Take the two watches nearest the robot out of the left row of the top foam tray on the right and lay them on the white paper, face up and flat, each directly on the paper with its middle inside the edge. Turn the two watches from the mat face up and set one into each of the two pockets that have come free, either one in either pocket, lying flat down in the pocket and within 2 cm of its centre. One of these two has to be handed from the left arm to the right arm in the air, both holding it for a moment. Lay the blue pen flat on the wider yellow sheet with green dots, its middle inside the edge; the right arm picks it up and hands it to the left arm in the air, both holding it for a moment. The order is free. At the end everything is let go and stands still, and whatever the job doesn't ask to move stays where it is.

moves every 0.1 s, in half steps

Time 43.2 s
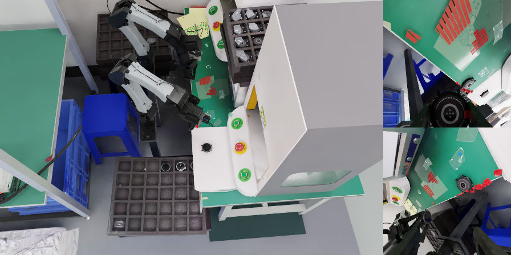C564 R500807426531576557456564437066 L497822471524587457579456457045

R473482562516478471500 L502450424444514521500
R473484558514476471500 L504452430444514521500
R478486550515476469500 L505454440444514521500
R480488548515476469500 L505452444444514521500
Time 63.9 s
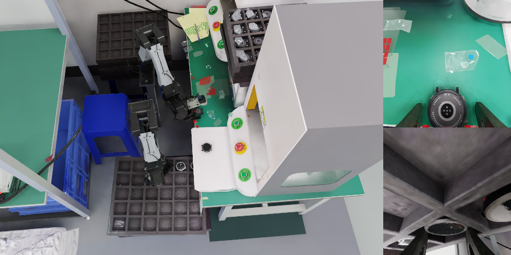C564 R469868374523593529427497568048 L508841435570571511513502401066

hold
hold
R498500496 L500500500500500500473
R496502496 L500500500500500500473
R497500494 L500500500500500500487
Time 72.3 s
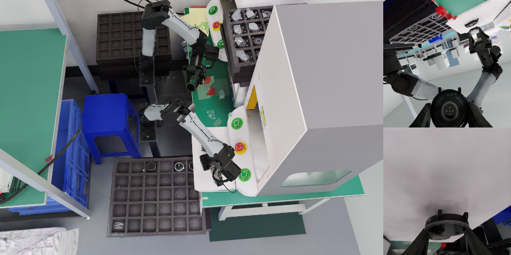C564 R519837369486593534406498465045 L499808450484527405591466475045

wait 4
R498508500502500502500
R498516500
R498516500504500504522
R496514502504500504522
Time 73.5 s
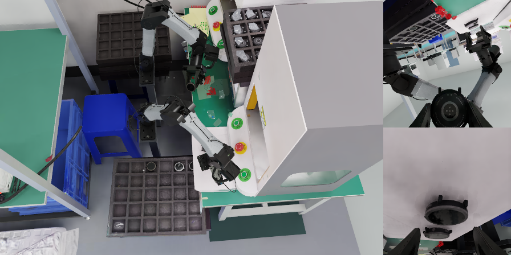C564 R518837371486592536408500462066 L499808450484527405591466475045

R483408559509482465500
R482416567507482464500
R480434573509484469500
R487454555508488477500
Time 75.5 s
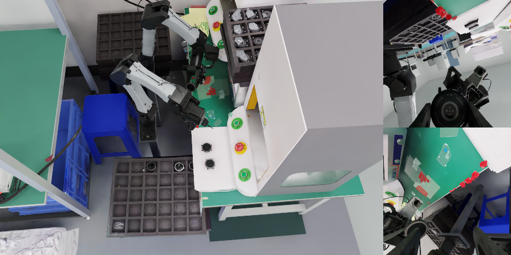C564 R498808424523582553445556438066 L499808450484527405591466475045

R486470565515478463500
R489468563515476459500
R493472558517476459500
R493476554517476461500
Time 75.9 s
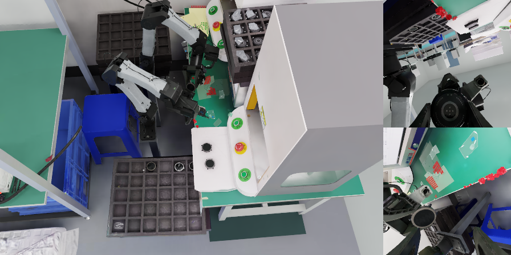C564 R496805432532574560463568436066 L499808450484527405591466475045

R496478548517474461500
R496478544517474459500
R498480542517474459500
R500482542518472457500
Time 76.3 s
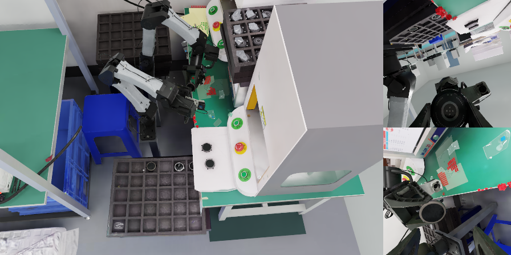C564 R495805438537563568484576437066 L499808450484527405591466475045

R501482532515480469500
R501484530514482471500
R504486528512482471500
R502488528512482473500
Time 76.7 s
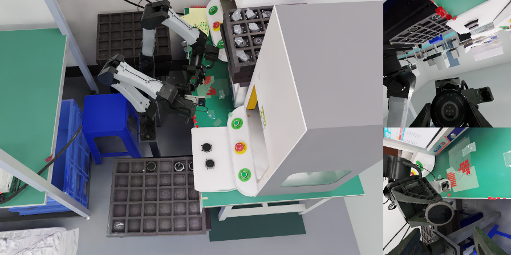C564 R496805441538555574500580440066 L499808450484527405591466475045

R502488526512484477500
R504490524512486479500
R504492524512488481500
R500492520511492485500
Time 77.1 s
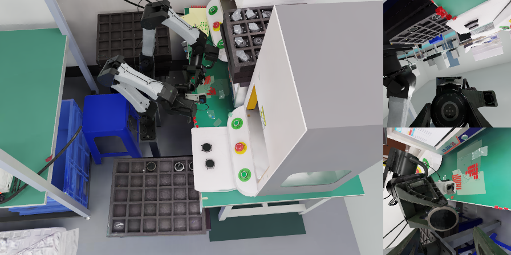C564 R497805444539550578512581442066 L499808450484527405591466475045

R497490516509494491500
R497486512508496495500
R499486508506498497500
R499488506506498497500
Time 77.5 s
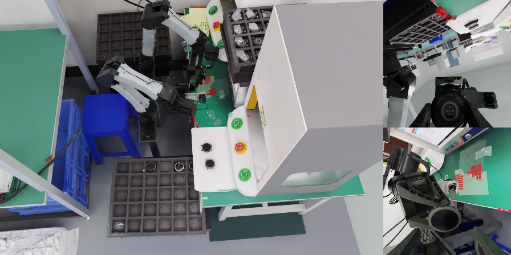C564 R496805445538548579514581443066 L499808450484527405591466475045

R499488506506498497500
R499490506506498497500
R500492504
R500496502
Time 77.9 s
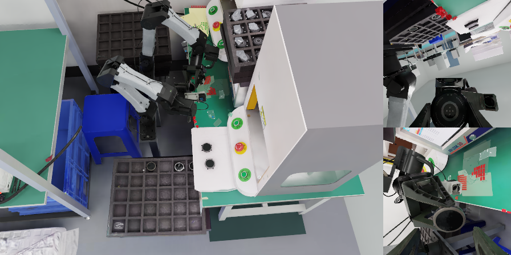C564 R496804445538546580516583446066 L499808450484527405591466475045

hold
hold
hold
hold
R504506502
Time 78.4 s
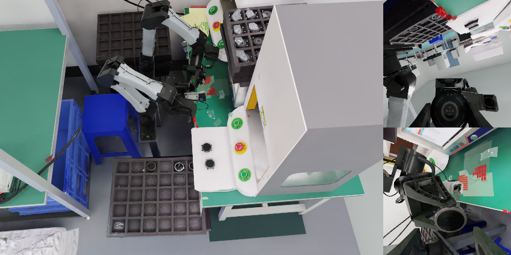C564 R497804446539545581516583446066 L499808450484527405591466475045

R505510508
R505512512
R503514512501504508500
R501512506501504510500
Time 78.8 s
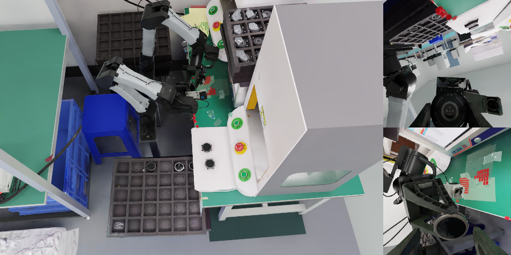C564 R498805448539543581520582446066 L499808450484527405591466475045

R501516506499506512500
R505518506497504510500
R504518504497504510500
R502514498497506510494
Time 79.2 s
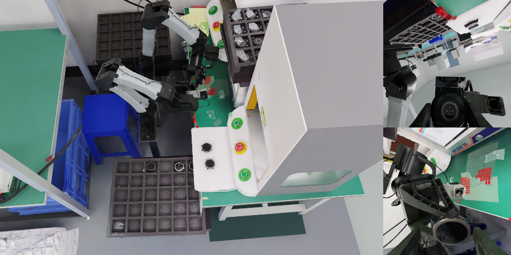C564 R498806449538543582520582447066 L499808450484527405591466475045

R502512496497506508494
R502510496498504506500
R500510496498504506500
R500510496496504506500
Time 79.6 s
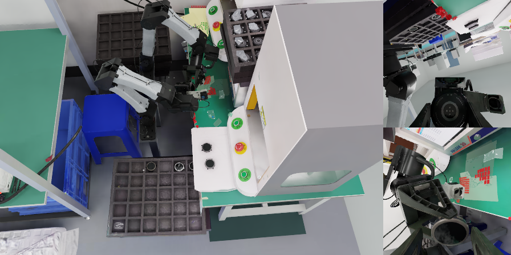C564 R498806449538544581517583447061 L499808450484527405591466475045

R500508496498504504500
R500506498498502502479
R500502500498500502479
R502500500498500500490
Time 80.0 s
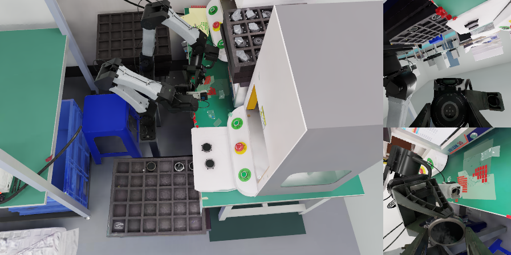C564 R498807449538545580515583446046 L499809450484528405591466475045

R502500498498500500494
R502500498498500500494
R502500498500500500494
R502500498500500500504
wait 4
L500498500500500500522
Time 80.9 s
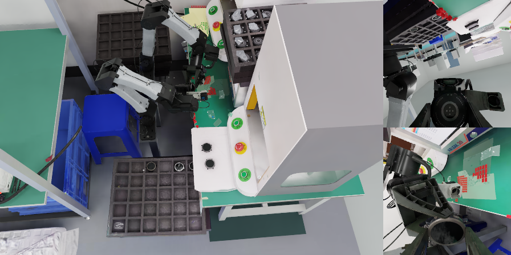C564 R498807449538546580515583446046 L499809450484528405591466475049

L500498500500500500522
R493486483496502502500 L503496510500496500512
R485476469494506505500 L508496521498492500500
R497470442488508501500 L515494535498484498500
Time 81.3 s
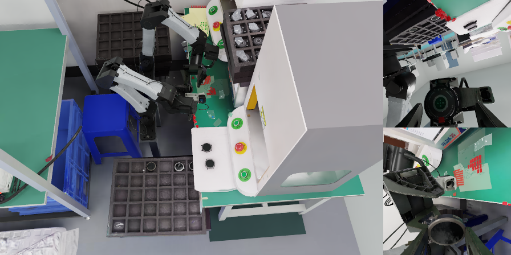C564 R495807446536550579504583445046 L500808452487528405591466477066

R507472422482508496500 L518496544498480498500
R512478431481502490500 L511496535500484500500
R518490427479500488500 L509498533500486500500
R521496421481500490500 L509498533500486502500
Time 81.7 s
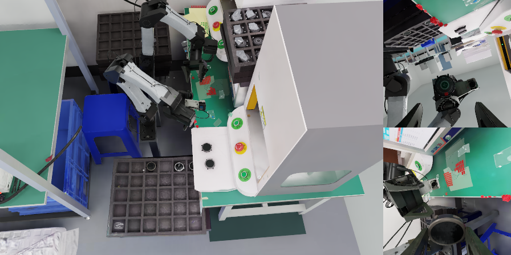C564 R496805434537557573497580439046 L502807458496528404592465486066

R522504411482502496500 L509498537500482500500
R516502433484500495500 L504500528500488500500
R516504433482500496500 L504500526500488502500
R516504427484502501500 L508502529500486502500
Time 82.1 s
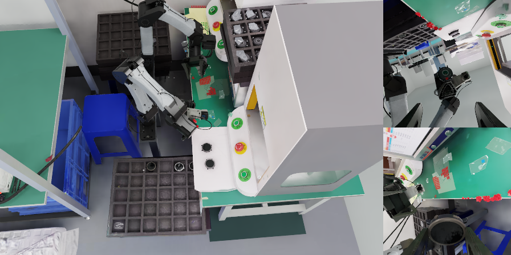C564 R498807423537563568494575434046 L504807462504528404593464493066

R519508413486506505500 L505500535500484502500
R514506433488504503500 L502500526500488502500
R508508432488506503500 L502500522500490502500
R502510426488506505500 L502502522500490502500
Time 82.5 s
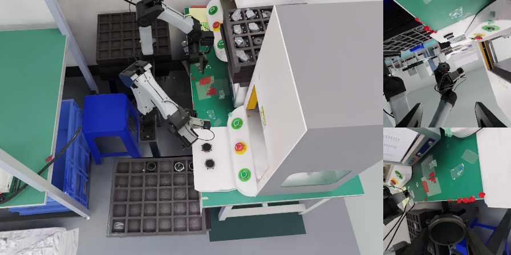C564 R500809413537568564490571430046 L504806466509528404593463498066

R503516412487508509500 L502502526500488502500
R502512434489506507500 L500502520500490502500
R489516437489506507500 L499502516500492502500
R480518430487508507500 L499502516500492504500
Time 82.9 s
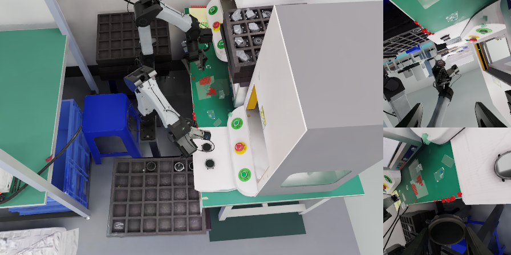C564 R500813400535574558482566427046 L505806470515528405593463504066

R475524418487510509500 L500504518498492504500
R481518438489506507500 L501504514500494502500
R473522444489504507500 L499504508
R463526443487506507500 L498504504
